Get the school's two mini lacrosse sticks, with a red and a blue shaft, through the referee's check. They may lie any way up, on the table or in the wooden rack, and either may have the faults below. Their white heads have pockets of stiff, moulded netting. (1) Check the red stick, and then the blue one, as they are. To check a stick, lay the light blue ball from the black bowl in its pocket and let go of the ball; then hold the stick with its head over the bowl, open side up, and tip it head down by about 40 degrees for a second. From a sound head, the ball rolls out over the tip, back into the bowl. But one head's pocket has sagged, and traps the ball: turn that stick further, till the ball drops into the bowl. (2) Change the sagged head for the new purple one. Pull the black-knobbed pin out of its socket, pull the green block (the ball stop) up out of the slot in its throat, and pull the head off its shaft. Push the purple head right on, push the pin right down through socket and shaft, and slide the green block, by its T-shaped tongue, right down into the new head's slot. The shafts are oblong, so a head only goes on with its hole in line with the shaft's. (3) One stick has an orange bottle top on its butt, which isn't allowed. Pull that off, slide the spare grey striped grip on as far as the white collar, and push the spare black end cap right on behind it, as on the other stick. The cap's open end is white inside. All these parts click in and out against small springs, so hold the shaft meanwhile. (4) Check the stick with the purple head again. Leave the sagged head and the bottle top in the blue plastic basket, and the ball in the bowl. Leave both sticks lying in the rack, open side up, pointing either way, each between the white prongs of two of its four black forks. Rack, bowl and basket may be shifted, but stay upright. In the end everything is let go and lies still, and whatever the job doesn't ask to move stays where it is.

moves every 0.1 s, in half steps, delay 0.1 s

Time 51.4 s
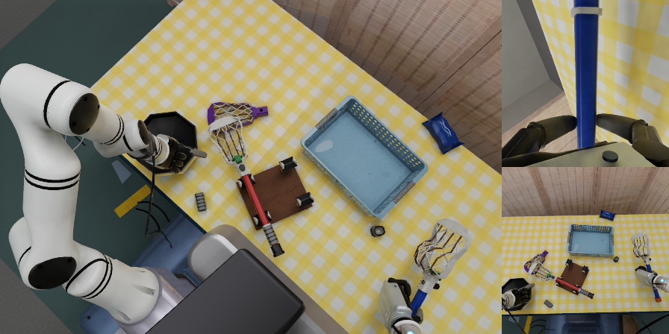C577 R599749223585552491460575553017e564645158 L467744316590542495461587531047e438620299

R493456545513486463490 L472492542527526519505
R490454547513486463490 L474494543527526519507
R488456544511488464490 L477496543526526518506
R484456545513488466490 L475498542524526519506
R479456547513488466490 L477498543525524521505
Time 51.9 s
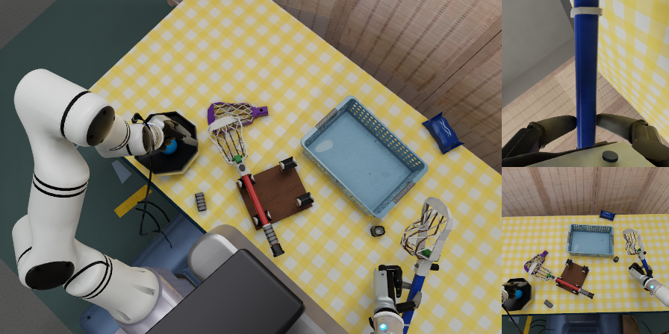C577 R597739233597522506478580557017e565642167 L460743327580558486459570559052e444619296

R476456546513488466490 L477500543525526521507
R475456545513490466490 L477502541524526519506
R472458545513490466490 L476506539524526519506
R469458544513490466490 L476508536522526520505
R464458544511488467490 L475512532522526520507
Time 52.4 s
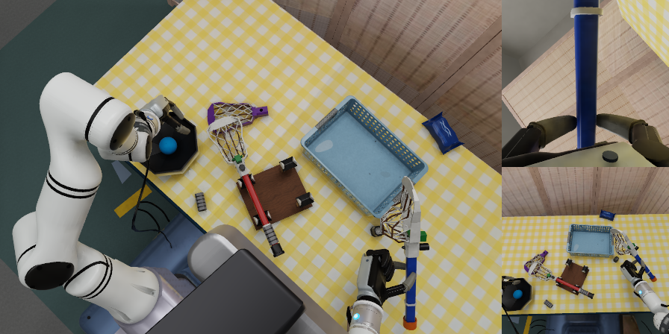C577 R590728245598490517497578563017e567650176 L455743337565574484465548581056e449624296

R461458544513488468490 L475514529522526520506
R459458545514488467490 L474518522524526522507
R458460543513490466490 L473520518524528522505
R456460540513490466490 L472524510521528522505
R453460540513490466490 L472526508520528520505
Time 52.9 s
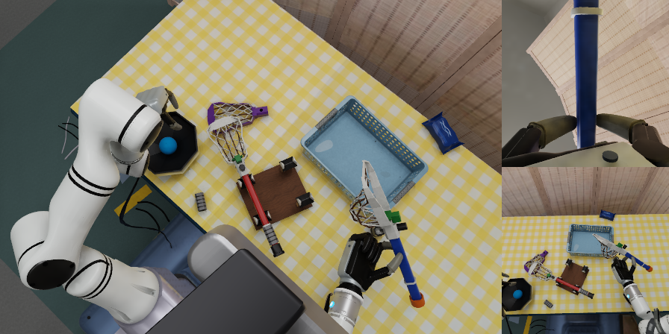C577 R580718255588459525513570570017e567665185 L450747343547587487480525595061e456637299

R451464539513488466490 L474526501520528520505
R450466540513488466490 L475524495521528522500
R446470538511490464490 L477522485520530520500
R443472538513490463490 L479518481520530520500
R440478538513490466490 L481514471518530521500
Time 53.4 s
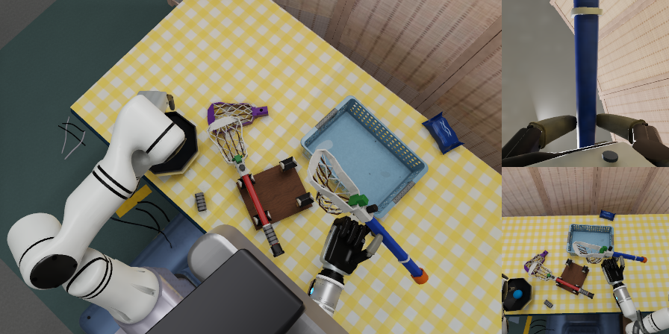C577 R568710265567431528526557578017e561678195 L445753342528596494503506600063e461657300

R437480537511490464490 L484510466517530520500
R433484536511490464490 L485510460517530520500
R435486534511490464490 L483510459517530520500
R460490521506494479490 L489506475510518512500
R459492519506494479490 L486520483506512508500
